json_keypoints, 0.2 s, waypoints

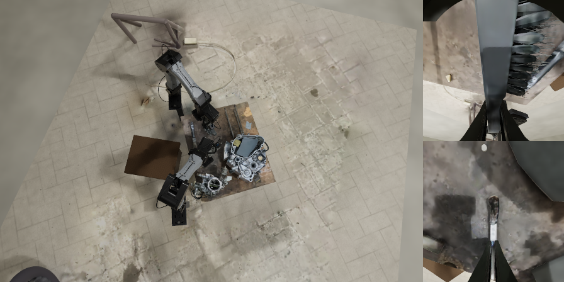R 169 -84 467, 15 13 -98, 59 -81 -2, 8. L 163 156 506, -5 6 -100, -86 -51 1, 20. Camera 180 -331 1798, 2 25 -97, 100 -7 0
{"right": {"points": [150.9, -99.9, 584.8, 161.2, -73.0, 467.4, 177.5, -95.6, 467.0]}, "left": {"points": [168.1, 149.3, 626.1, 145.3, 145.9, 506.7, 179.8, 166.1, 506.2]}}

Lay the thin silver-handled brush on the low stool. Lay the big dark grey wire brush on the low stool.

{"right": {"points": [146.7, -107.1, 575.5, 156.8, -87.3, 457.1, 168.6, -103.4, 457.2]}, "left": {"points": [139.0, 161.9, 636.6, 125.8, 165.1, 517.0, 143.5, 174.5, 517.0]}}
